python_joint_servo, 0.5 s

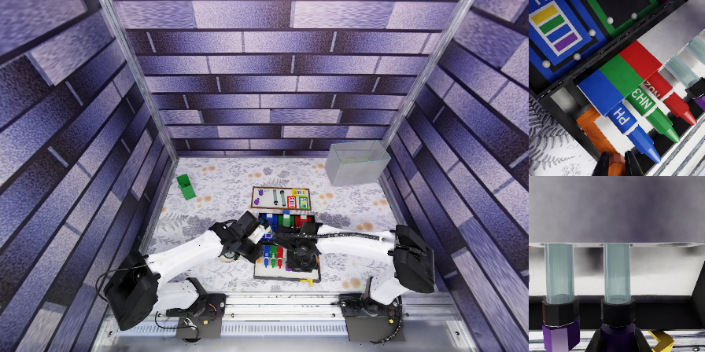R joints 65 92 61 -61 -4 68, 103 -61 69, -8 0 -100, -6 -100 0, 22. L joints -45 70 41 -39 16 -11, 154 87 83, 8 -45 -89, -62 -72 30, 14. Camera -143 68 886, 65 0 -76, 0 -100 0
right.servo_j([1.131, 1.605, 1.071, -1.064, -0.077, 1.184])
right.gripper.move(0.022)
left.servo_j([-0.793, 1.222, 0.710, -0.678, 0.278, -0.199])
left.gripper.move(0.014)

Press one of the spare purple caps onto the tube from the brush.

right.servo_j([1.125, 1.618, 1.076, -1.057, -0.043, 1.184])
right.gripper.move(0.011)
left.gripper.move(0.000)
